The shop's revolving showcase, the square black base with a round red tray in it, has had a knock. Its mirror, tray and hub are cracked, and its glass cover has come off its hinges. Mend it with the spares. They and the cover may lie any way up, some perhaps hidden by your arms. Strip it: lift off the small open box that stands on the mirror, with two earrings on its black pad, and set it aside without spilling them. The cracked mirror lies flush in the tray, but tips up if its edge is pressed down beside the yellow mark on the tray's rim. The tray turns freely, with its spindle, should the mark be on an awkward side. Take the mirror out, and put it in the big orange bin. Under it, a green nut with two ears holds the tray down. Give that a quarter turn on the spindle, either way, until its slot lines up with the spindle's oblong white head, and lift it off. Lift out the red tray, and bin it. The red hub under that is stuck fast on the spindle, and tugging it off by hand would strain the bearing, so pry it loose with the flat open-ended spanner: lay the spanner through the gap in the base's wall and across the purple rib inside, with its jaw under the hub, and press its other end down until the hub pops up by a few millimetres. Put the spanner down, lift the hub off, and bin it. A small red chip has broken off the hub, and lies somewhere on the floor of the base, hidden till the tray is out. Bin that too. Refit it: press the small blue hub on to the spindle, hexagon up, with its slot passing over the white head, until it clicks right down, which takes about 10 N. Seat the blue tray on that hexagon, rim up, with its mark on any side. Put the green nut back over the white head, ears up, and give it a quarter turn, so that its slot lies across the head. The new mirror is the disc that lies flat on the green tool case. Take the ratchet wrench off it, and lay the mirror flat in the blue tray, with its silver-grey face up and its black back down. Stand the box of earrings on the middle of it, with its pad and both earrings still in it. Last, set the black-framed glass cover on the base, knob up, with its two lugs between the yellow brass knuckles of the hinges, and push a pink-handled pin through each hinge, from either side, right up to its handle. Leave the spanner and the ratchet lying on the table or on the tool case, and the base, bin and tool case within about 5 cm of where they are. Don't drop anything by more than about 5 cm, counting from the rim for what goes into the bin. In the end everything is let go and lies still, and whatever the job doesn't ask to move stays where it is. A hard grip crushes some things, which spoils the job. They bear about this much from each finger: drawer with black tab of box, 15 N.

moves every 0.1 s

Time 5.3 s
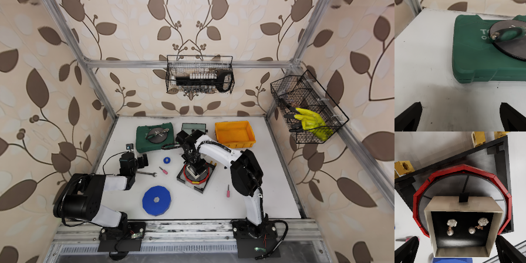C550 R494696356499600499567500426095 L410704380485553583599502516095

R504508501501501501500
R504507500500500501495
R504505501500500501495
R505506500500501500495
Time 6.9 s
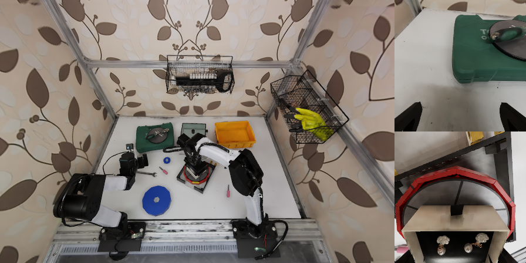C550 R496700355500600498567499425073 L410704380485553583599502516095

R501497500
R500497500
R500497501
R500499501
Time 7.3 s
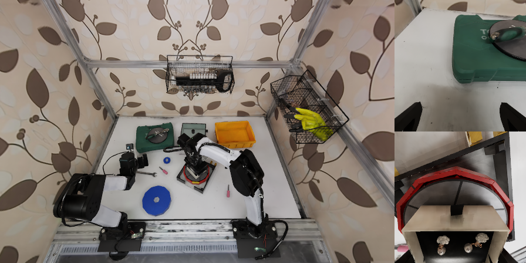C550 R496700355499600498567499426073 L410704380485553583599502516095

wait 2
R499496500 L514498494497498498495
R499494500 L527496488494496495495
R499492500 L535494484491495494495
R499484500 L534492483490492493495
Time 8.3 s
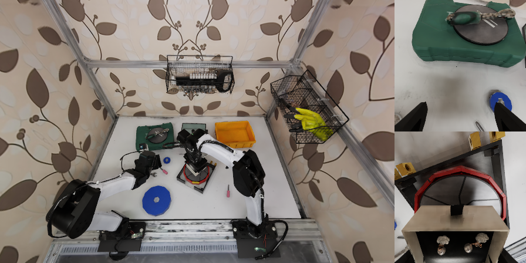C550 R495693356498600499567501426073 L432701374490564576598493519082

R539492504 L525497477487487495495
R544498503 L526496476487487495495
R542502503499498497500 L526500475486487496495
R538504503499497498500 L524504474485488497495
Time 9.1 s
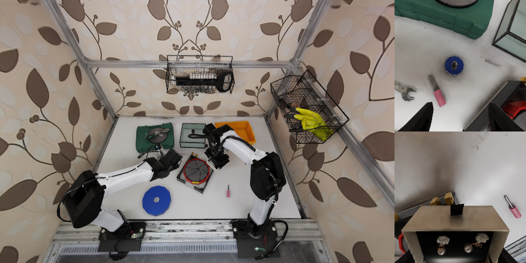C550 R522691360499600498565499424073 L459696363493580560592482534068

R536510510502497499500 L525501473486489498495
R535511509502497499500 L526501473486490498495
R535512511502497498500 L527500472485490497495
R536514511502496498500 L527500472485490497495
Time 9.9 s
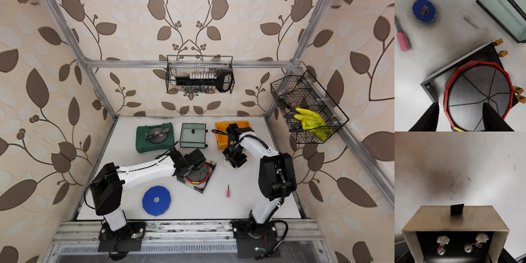C550 R548699365500600499564499424073 L486692352501591541583476551052

R533519512502497499500 L527499472484492499495
R531522511502497499500 L525500472485492500495
R529523509501497498500 L521501473486493501495
R521521508500496498500 L512503476488494502495
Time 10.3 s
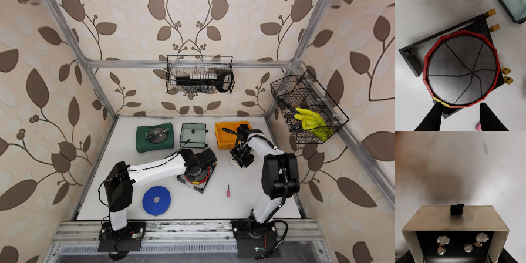C550 R558703368500600502564501424073 L498690347506595532578476557045

R511524506500496499500 L500505482490495504495
R504527504499497499500 L493505487493497506495
R501529501498498499500 L490505490495498506495
R500527502 L491505492496499506495
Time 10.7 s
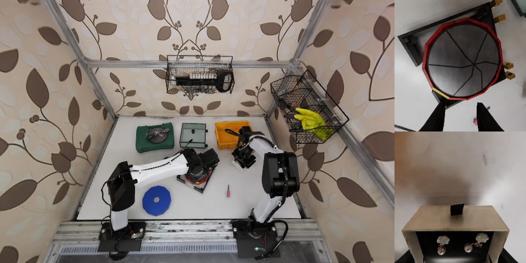C550 R560707369500600503566502425073 L499690345506596528576477561038

R500524503 L492504493496499506495
R500520502 L491505493496499506495
R500519501 L492504494497500505495
R500520500 L493503495498500504495
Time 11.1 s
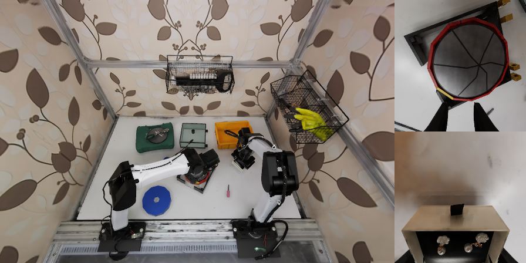C550 R560710369500600504566503425073 L498691344503597526576481562031

R500521500 L496501496499500503495
R500521499497500499500 L498501498499500502495
R500518499497500499500 L500500500500500501495
R500515499 L500500501500500500495
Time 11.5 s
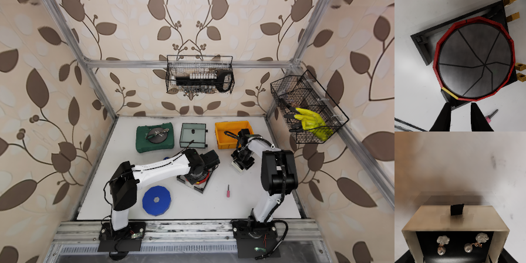C550 R560712369500600504566503425073 L497692342501597524577484562024

R500513499 L501499502501500499495
R500513499497500499500 L501499502501500499495
R500513498497500499500 L501499502501500499495
R500511498497500499500 L501499502501500499495
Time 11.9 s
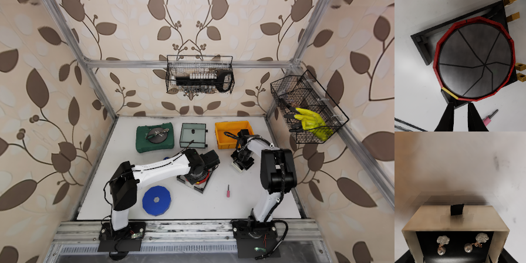C550 R560714370500600502566502425073 L497692342501597524577484562018

R500506498 L501499501500500499495
L501499502500500499495
L501499501500500499495
L501499501500500499495
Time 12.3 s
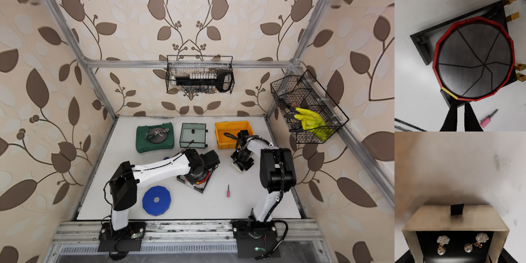C550 R560715369501600501566500425073 L497692343501597524577484562009

L501499501500500500495
L500499500500500500495
hold
hold
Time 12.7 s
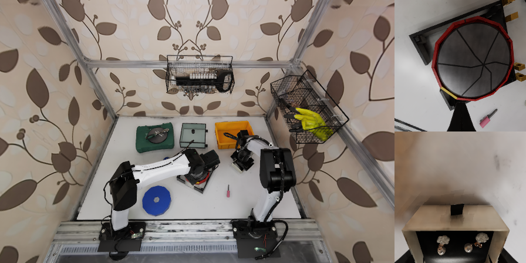C550 R560715369501600501566500425073 L497692343501597524577483562000

hold
R500500500500500500519 L499515500
R500500500500500500519 L499530501
R500500500500500500511 L498535500499499501500
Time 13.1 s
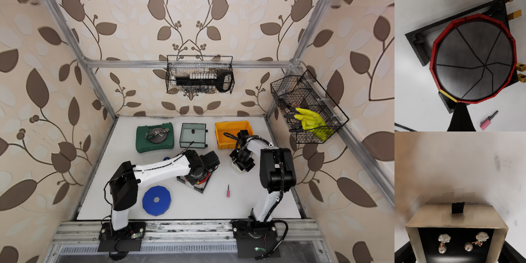C550 R560715369501600501566500425092 L497695343501597524577483562000

L498533500
L501527501
R499494499 L500522500
R500488499 L498519499
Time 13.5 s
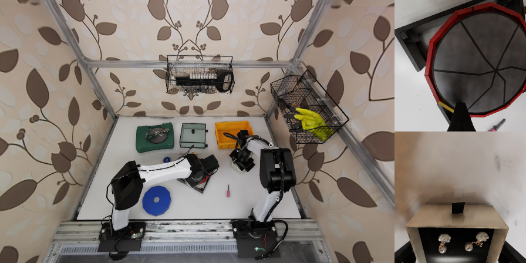C550 R560715369501600501566500425092 L498701343502597525577483562000

R500482499 L498517499
R500476501 L497516499
R500470504 L496516499
R500468504 L495515498
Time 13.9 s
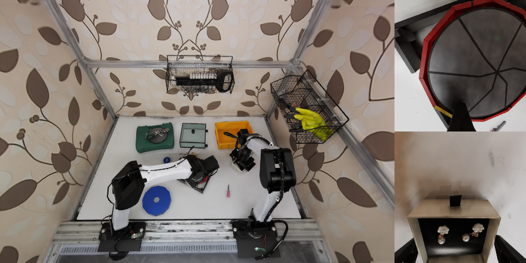C550 R560713368501600498566498425092 L498703343503597525577482562000

R500466503 L495514498
R500466502 L495515498
R491466500504494506495 L494514498
R483466498505489511495 L493515497498500503500
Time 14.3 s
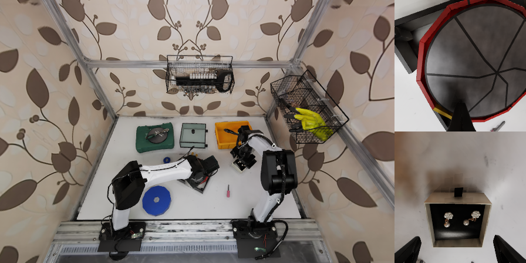C550 R560706369500600500568500426089 L499703343504597525576481562000

R474466497507484516495 L493514497498500503500
R469466498507482519495 L493513497498500503500
R467467498508480521495 L486512499498500503500
R466469498508479522495 L480512500498500503500
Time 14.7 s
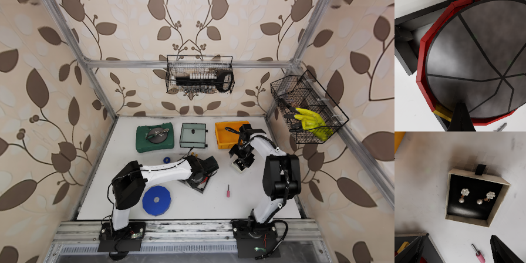C550 R553700367485599502577513437082 L497705343503597525576482562000

R465470498509479522495 L475509504499500503500
R464470498509479522495 L477502507
R464471498509479522495 L479499511
R464471498510479523495 L482498514
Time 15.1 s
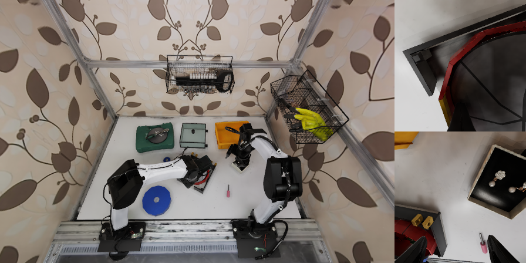C550 R544696365467594501583529453075 L490707344499597523576486563000

R464471498510479523495 L485498517
R464471499511479524495 L488498520
R463473498511479524495 L492498522502502498500
R463474498511479524495 L496498522502502497500
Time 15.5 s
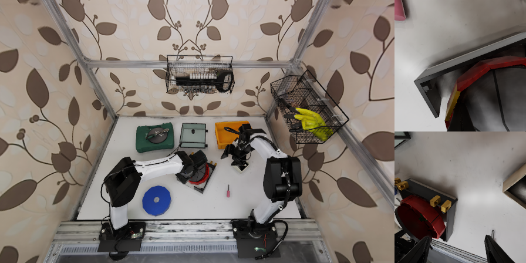C550 R537693364452588499584545468069 L485707349498597522576487564000

R463477498510479524495 L500498515502503497500
R463479498509479524495 L505498509501503497500
R464483498508479525495 L506498503501503498500
R464484498508479525495 L505498502
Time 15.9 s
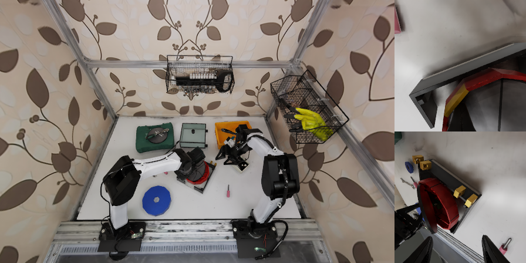C550 R527691362436577491577563489061 L484707353499597523575485564000

R466485498508480524495 L505498501
R469484498508483522495 L505498502
R474484499507486520495 L505498502
R481484500506490516495 L505498502
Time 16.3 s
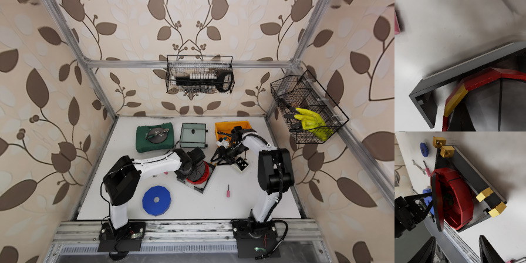C550 R520691360428568484568573502054 L484707353499597523576486563000

R484485501505492515495 L504499502
R485485501504493514495 L504499501
R484486501504493514495 L503500501
R484487501504493513495
